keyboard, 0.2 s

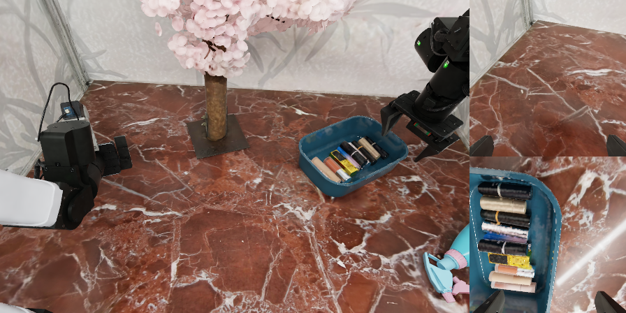R 349 406 409, -2 100 10, 55 9 -83, 74. L -291 449 427, -28 41 87, 95 1 30, 96. Camera 541, 1 74 67, 100 -2 0

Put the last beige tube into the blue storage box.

R> d1 f3 s38 k3 q2
